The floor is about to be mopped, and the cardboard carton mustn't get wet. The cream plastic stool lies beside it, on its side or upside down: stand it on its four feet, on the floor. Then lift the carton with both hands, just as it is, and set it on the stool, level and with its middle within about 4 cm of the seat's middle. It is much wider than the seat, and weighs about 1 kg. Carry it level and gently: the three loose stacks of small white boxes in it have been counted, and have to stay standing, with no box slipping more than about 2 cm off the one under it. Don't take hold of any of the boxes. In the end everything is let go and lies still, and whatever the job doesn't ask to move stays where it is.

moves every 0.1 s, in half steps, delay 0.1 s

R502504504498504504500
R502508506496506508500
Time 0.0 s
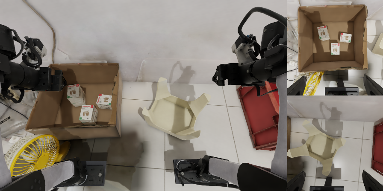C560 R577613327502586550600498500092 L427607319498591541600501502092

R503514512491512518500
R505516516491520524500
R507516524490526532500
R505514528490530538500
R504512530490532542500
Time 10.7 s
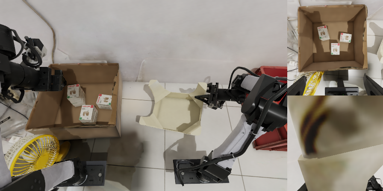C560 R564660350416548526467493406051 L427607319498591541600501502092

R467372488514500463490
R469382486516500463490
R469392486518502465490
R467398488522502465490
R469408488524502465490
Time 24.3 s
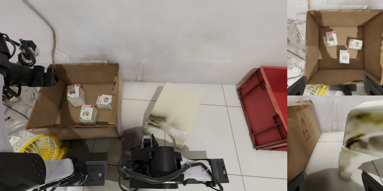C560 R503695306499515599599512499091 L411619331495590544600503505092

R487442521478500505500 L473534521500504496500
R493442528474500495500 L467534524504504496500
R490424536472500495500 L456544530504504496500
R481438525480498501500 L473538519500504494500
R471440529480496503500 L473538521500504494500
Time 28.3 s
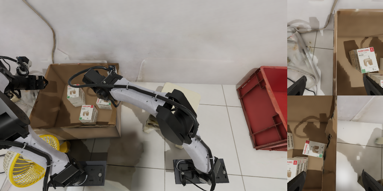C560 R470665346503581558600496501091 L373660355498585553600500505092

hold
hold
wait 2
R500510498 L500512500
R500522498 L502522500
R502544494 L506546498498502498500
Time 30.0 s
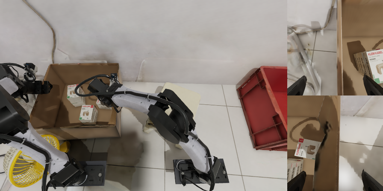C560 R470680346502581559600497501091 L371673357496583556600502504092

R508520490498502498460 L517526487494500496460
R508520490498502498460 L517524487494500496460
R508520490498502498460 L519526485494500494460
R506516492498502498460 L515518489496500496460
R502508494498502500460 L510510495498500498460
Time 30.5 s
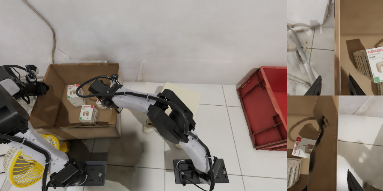C560 R471682346503581558600496501032 L372675356497584554600501504032

R500504496500502500477 L506502500500500500477
R504502496 L504500500
R504502498
R504502498
R504496498 L502494500
R504488498 L502488498
R504482498 L502480500
R504476500 L500474500
R502476502 L500474500
R502476502 L498472502
R502476502 L498474502
R502476502 L498472502
R500476502 L500472502
R500476502 L500472502
R498476504 L498474502
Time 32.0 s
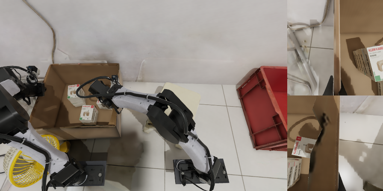C560 R471682345503582557600496501005 L372676355498584554600501503005

R498476506 L496474504
R496478508 L496474504
R496480508 L496476506
R496480508 L496476506
R496482508 L494476508
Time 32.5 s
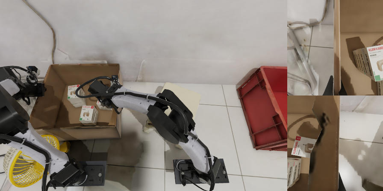C560 R471682344504583556600495500005 L373675354498585552600500503005

R498482508 L496478508
R498484508 L495478510
R498484506 L495478510
R500484508 L495480510
R500484508 L497480510
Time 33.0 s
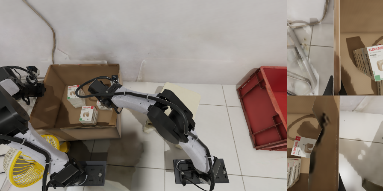C560 R471681344504583556600495501005 L373675354498586552600501503005

R500486506 L497482510
R500488506 L497486510
R500490506 L498490508
R500494504 L498494508
R500496502 L498496506
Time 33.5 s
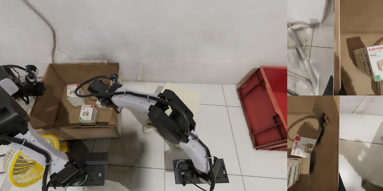C560 R471680345504582557600495500005 L373673354497585553600501503005

L498498504
hold
hold
hold
hold
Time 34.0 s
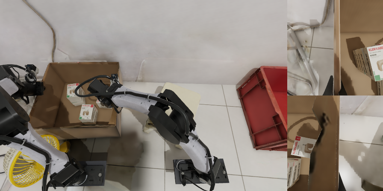C560 R471680345504581558600495500005 L373673355498584554600501503005

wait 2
R502492498 L500492500
R502484498 L502482500
R506464498 L506462500
R510446499 L508446498
R514426499 L514422501
R516414501 L516408501
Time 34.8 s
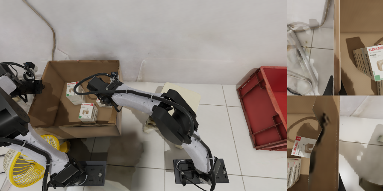C560 R472674345504581558600495500005 L374668355499585553600500503005

R524400503 L522394501
R528392501 L528386499
R532388502 L532382500
R532390502 L534384498
R532392502 L532386498
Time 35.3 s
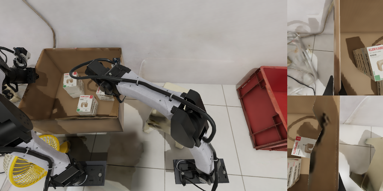C560 R478650345505581559600494500005 L380644355499584554600499503005

R532394500 L532388498
R546408500 L548400498
R560420501 L562412497
R574454498 L576448496
R578482494494500502495 L582478494
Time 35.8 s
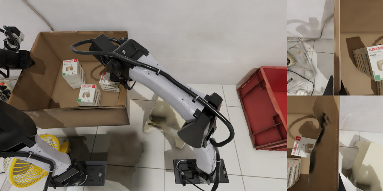C560 R489627346504580560600494500005 L391621356499583555600499503005

R575506492492500504495 L577500492494500502496
R573524488488498501495 L573524486490498501496
R571536488486498501495 L573536484488498501496
R569538487486498501495 L571542486488498501496
R571534488488498501495 L573538486488498501496
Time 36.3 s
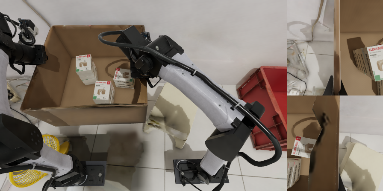C560 R507622345504579562600495500005 L409616355498582557600500503005

R573532488490498501495 L575534486490498501496
R571530490490498501495 L571534484490498501496
R573530490488498501495 L573536484490498501496
R573532490488498501495 L573536484490498501496
R569532489488498503495 L569536485490498503496
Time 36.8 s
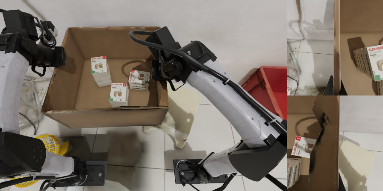C560 R524622343504579561600495500005 L426616353499583556600500502005

R569532489490498503495 L571534486492498504496
R571532492490496503495 L571532486492496504496
R567532491490496505495 L567532485492496506496
R567532491490496505495 L569532483492496506496
R567534489490496505496 L567534481492496506496
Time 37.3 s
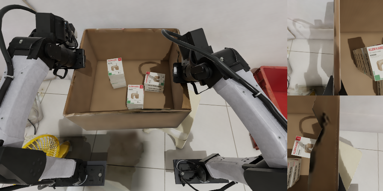C560 R542622340505579561600495499005 L444616351499583556600499502005

R563532491490496505496 L563532481492496506496
R565532491490496505496 L563532481492496506496
R567532491490496507496 L565530481492496508496
R564532493490496507496 L565530483492496508496
R566532493490496507496 L567528487494496508496
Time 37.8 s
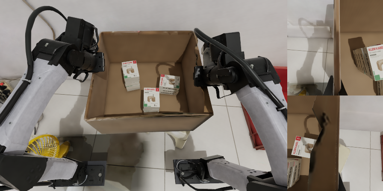C560 R559622337505579561600494499005 L461616347500583556600499502005

R568532493490498509496 L571526490494498508496
R569532491490498509496 L570526496494498510496
R573532492490500509496 L574524500494500510496
R575532492491500512496 L576522500495500510496
R570530494493500512496 L574522500497500510496
